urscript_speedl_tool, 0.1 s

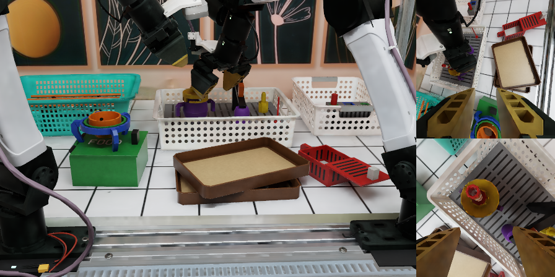R 15 269 980, -28 92 27, 67 -1 75, 82. L -55 165 840, 51 80 32, 25 22 -94, 30. Camera 403, 0 37 93, 100 0 0

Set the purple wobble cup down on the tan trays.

speedl(in_tool([-0.014, 0.000, -0.001, 0.01, -0.06, 0.02]), a=5) # right
rq_move(30) # right
speedl(in_tool([0.000, 0.000, 0.000, 0.00, 0.00, 0.00]), a=5) # left
rq_move(173) # left
